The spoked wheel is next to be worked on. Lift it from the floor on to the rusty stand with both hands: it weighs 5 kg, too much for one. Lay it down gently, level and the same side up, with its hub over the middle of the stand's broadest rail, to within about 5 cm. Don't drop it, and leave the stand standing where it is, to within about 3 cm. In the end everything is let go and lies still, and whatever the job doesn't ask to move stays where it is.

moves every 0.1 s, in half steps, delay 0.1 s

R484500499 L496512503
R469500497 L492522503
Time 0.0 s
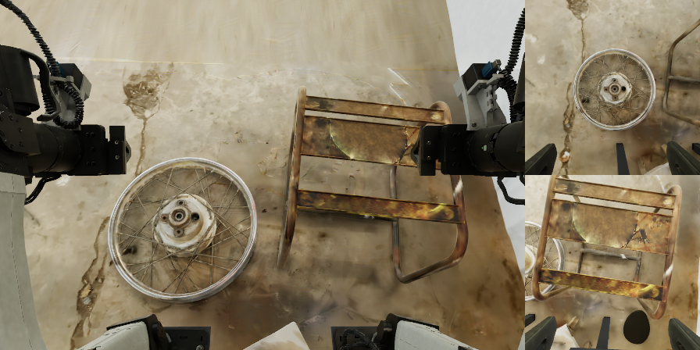C564 R570618315498589546600503500094 L433618317499588547600500501094

R434502493 L483548507
R411502488 L478562512
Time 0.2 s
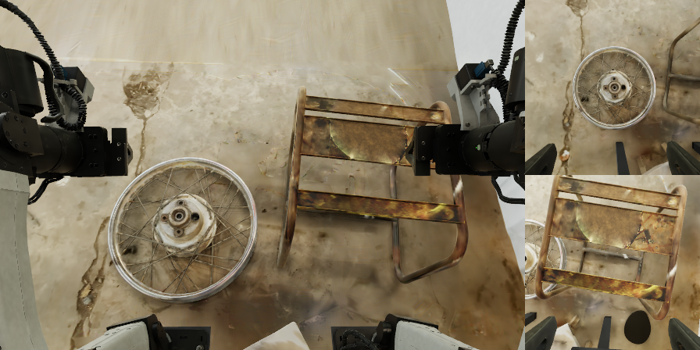C564 R567618315497590544600503502094 L433621317500589545600500501094

R385504481506510499500 L466576516508504501500
R375502478510518498500 L462580525514508502500
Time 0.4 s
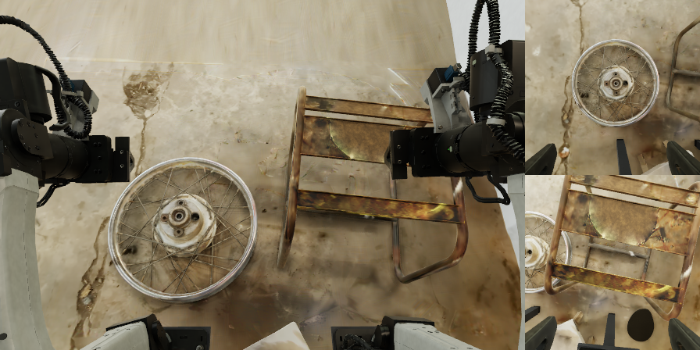C564 R557620315495591542600503506094 L430629317499591541600500501094

R370512477512526500493 L459582531520512501494
R378522484514532500493 L460582537522516500494
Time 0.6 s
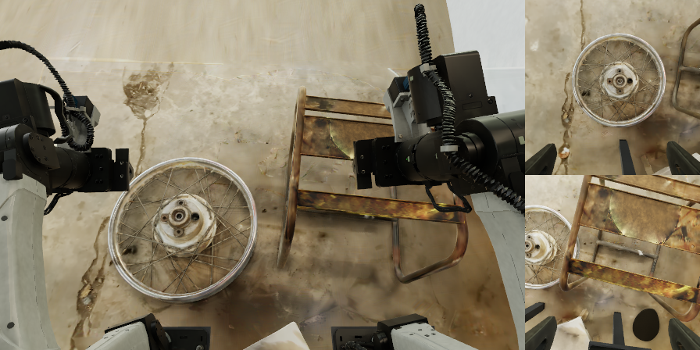C564 R544622312495591541600501509092 L427638316499592539600500502093

R387540488514538500493 L460580541524520500493
R390550494516540501500 L459580545526522500500
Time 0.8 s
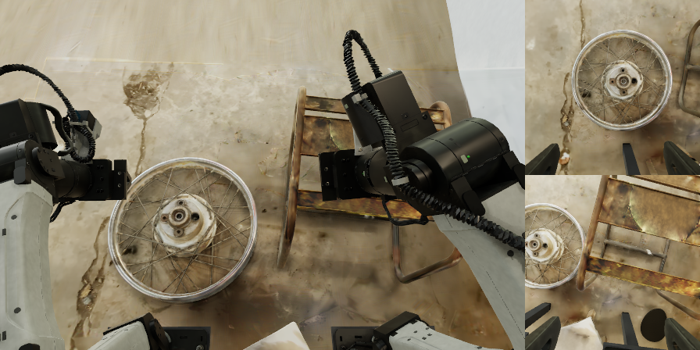C564 R532625309496590542600500508087 L423647317501592540600499500088

R393572502516540499495 L457584548524524500495
R393584504516540501500 L457594548522524498500
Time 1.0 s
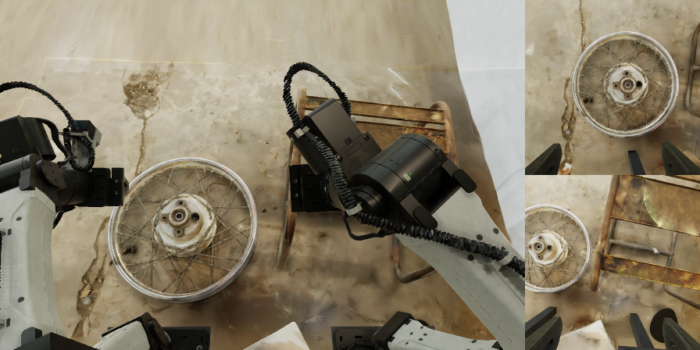C564 R522630306499590544600499504084 L419655318502590543600499497085

R404596506518540501494 L457598548520526499494
R408602507519538503500 L457596546520526499495
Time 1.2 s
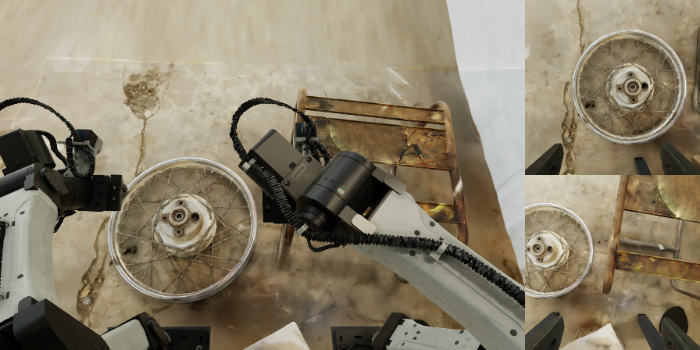C564 R513638305504590544600497498080 L416664320504590544600498493082

R420612507521534505494 L457594546522526500494
R426618508521532505500 L457594544522526500500
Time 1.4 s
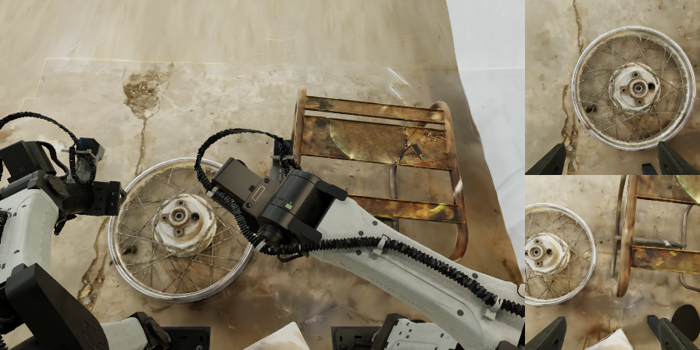C564 R505648304508589545600495492077 L412674322507589544599498489078

R437626509519530505495 L457594544522524500494
R439630512519528505500 L457596544522524498500
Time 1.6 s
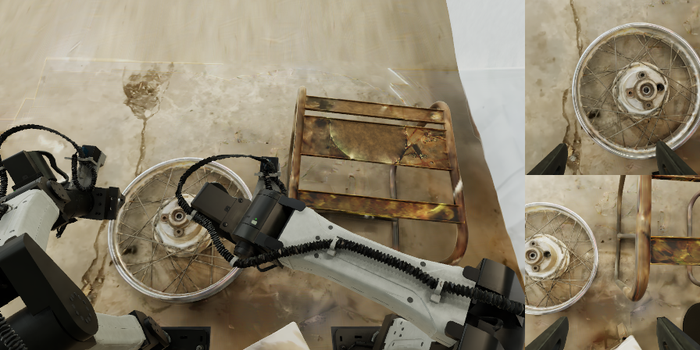C564 R500659303511588547599495486073 L408683324509589545599498485074

R449636512519524505494 L456596542522524498494
R455640512519522505500 L458598539520522499500
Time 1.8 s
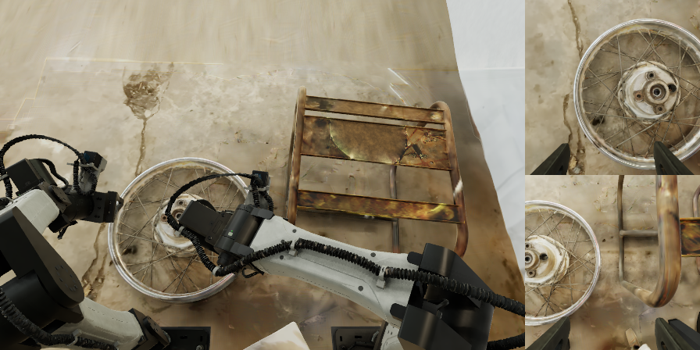C564 R496671302514587548598494481070 L404692326512588547598497481070

R462642512519520505495 L458596539520522499495
R466642514517518503500 L453590546520520501500
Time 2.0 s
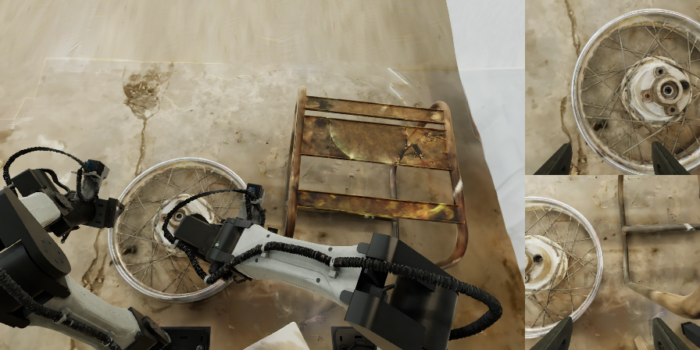C564 R493683302516586549597495477066 L402702326515587546597496477067

R472644515517514503500 L446584554523518502495
R478646516515512504500 L444584556523514502500
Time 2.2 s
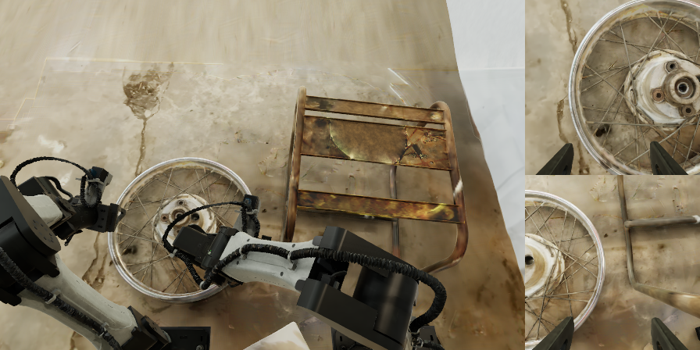C564 R491696303518585549596495473065 L398712327517587546596495473064

R484648515515510504495 L450590551518512501500
R487648516513508504495 L455594546516510499500
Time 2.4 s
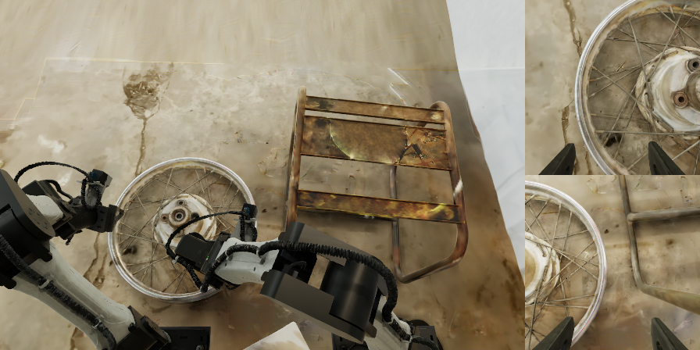C564 R489709303520585550595495471063 L394720331517586548596497471062

R490636516513504504500 L463588543514508500500
R491622518513502504500 L468580540514506498500
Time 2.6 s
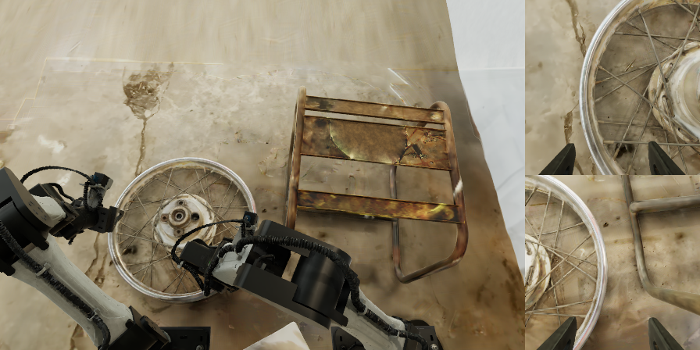C564 R490722303521584549595495469060 L390729333517586549595498470062

R487596520513502504500 L477566534512504496500
R484578523513502504500 L483556533512504496500
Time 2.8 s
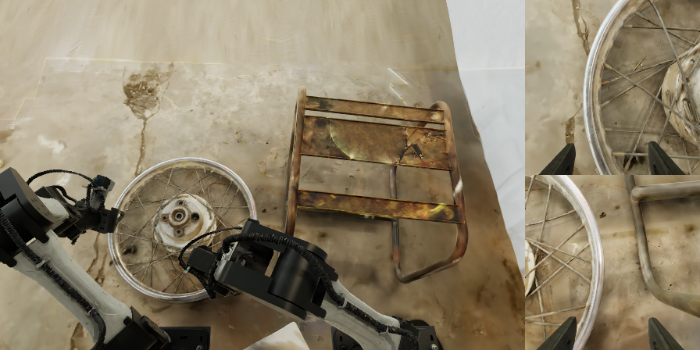C564 R491733303521584549595495469060 L388736335517585549595499469062

R482554525513502504500 L490542526511504494500
R488542522511502502500 L498532523509504494500
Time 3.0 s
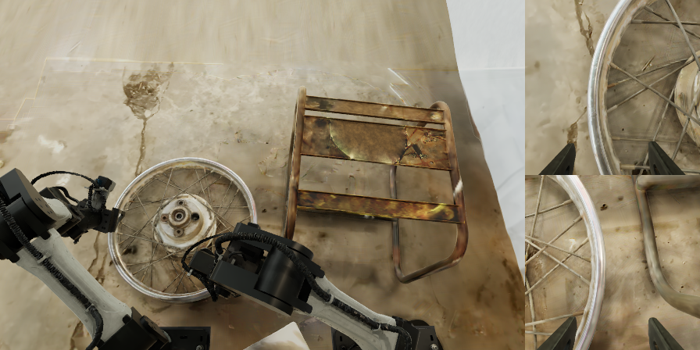C564 R490739303520584550595496469060 L386741337516585550595500469062

R495528519510502498500 L503522518509504492500
R500520514508502497500 L507516515507502493500
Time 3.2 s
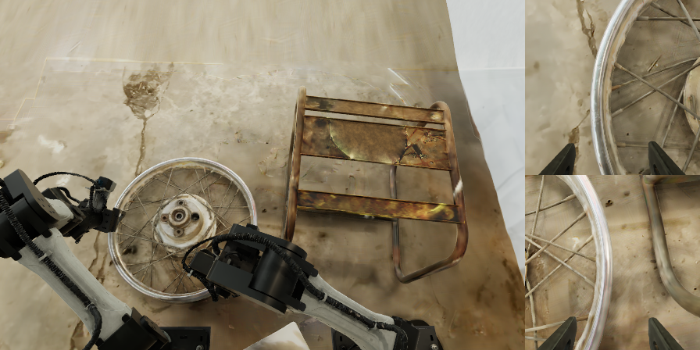C564 R488743304518584551595499469060 L385743338516585551595501469062

R504512512507500495500 L508510513507502493500
R506506511507500495500 L512506510507502493500
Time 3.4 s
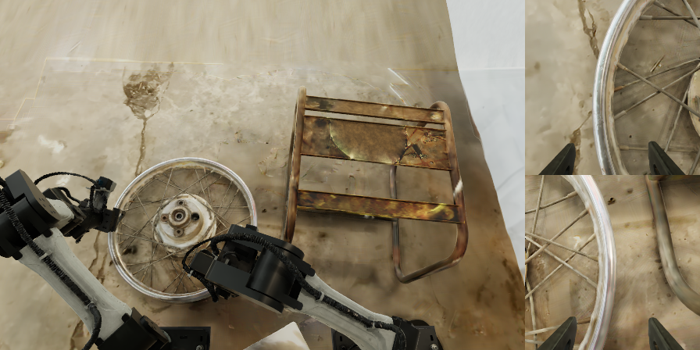C564 R487744304517584551595500469060 L385744339516585551595501468062

R508504511507500493500 L510504509507502491500
R510504511507502493500 L511504506505502491500
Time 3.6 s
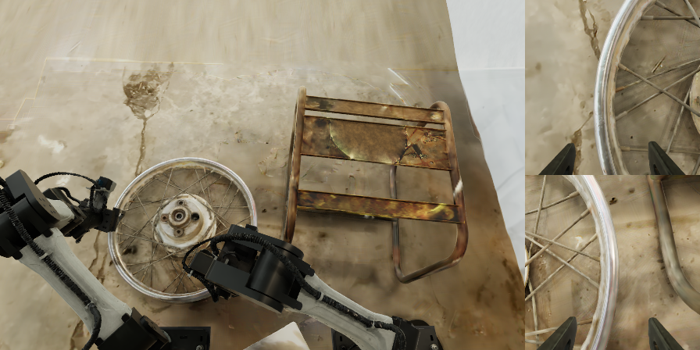C564 R487744304516584552595501469060 L385744339515584551595502469062

R512504508505502491500 L513506506505502491500
R513504508505502491500 L513506506505502491500
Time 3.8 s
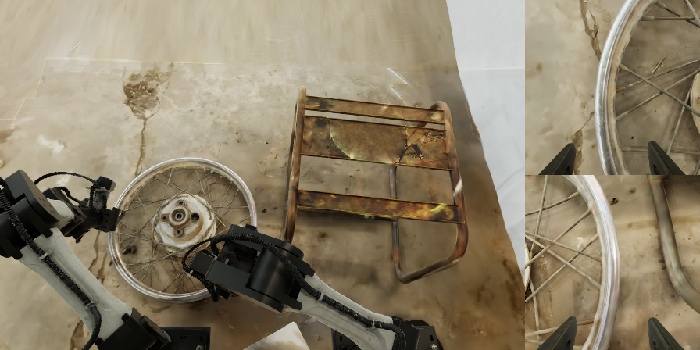C564 R487744305516584552595501469060 L385744339515584552595502468062

R513502506505502491500 L511504504505502491500
R513500504503500491500 L507502503503502493500
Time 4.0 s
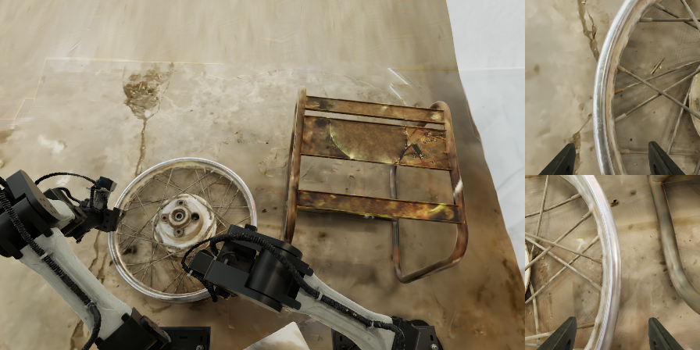C564 R487745305517583553595501469060 L385745340517584552595501468062

R512500500501500494500 L505498503
R510500498 L504498501
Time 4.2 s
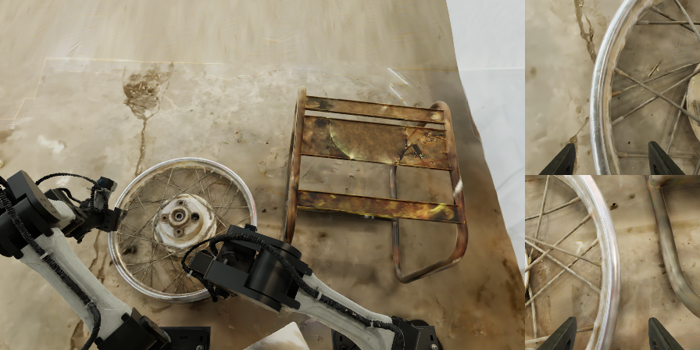C564 R487745306518582554595500469060 L386745340518583553595500467062

R510500496 L504502497
R508500497 L503502495
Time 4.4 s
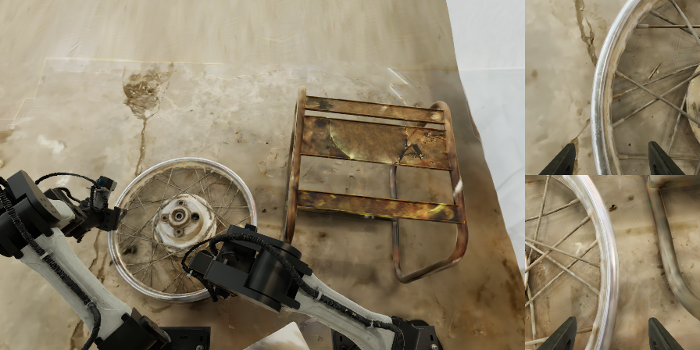C564 R487744306518582555595500469060 L386745341519582554594500467062

R506500497 L503502495
L501502496
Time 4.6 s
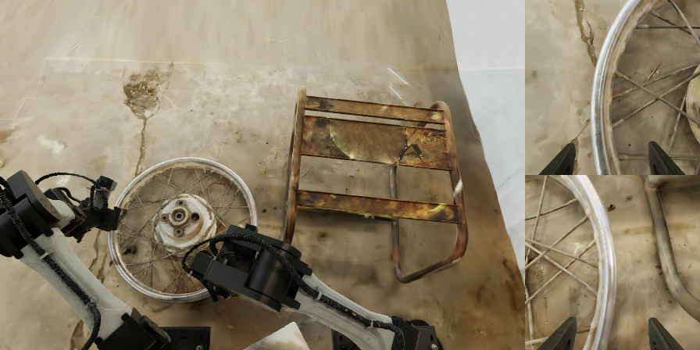C564 R488744306519582554595499469060 L386745341519582554594500467062

L501502496
hold
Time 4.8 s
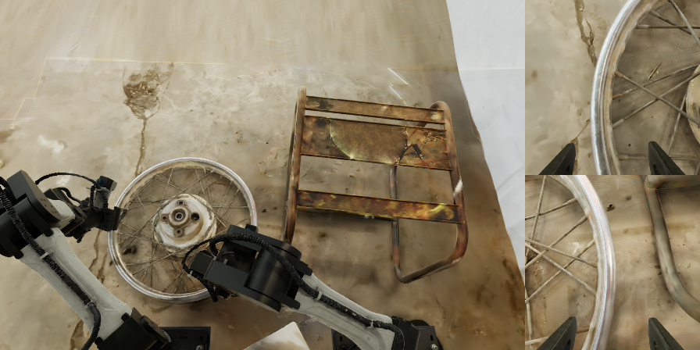C564 R488744306519582554595499468060 L386745341519582554594500467062

R502508510 L501508506
R501518520 L500516514
R501526532500498500494 L498526525498500500492
R495532541500496502494 L499532529498500498492
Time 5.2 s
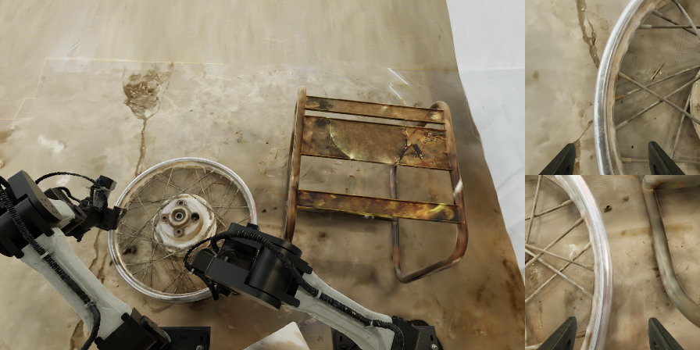C564 R490746307521582554595497468059 L385746342519582554594500467060

R487532543501494504488 L505532530498500498488
R478530540503494508491 L510532525498500498492
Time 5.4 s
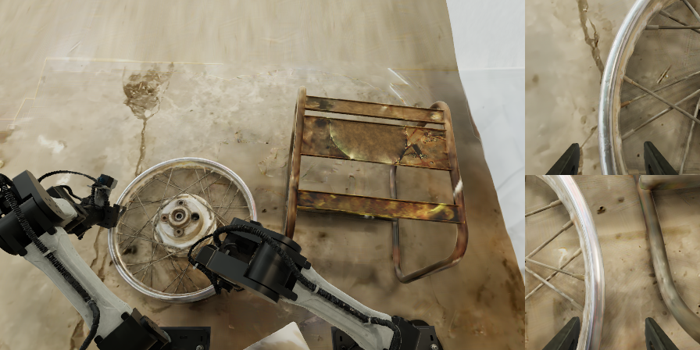C564 R492749310523582553594494467052 L384748345519582555594500467053

R475526533504494510487 L511528516496500499487
R476524526504494510492 L509526515496498499491
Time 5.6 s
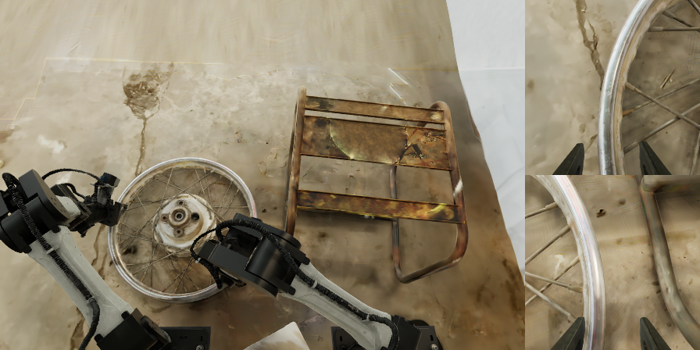C564 R492751312523582553594494468044 L385751347520582554594500466045

R477522522502496510491 L504520513498498500490
R483522519501496508494 L504518512498498500495
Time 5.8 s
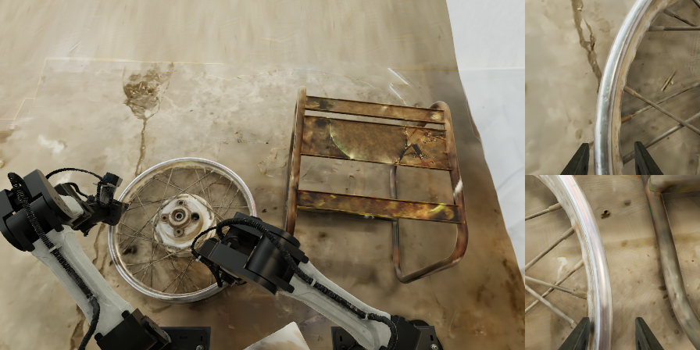C564 R491752314522582553595495468037 L386753348520582554594499466037

R487520516501498508500 L504518510
R492522513499498506500 L504518510
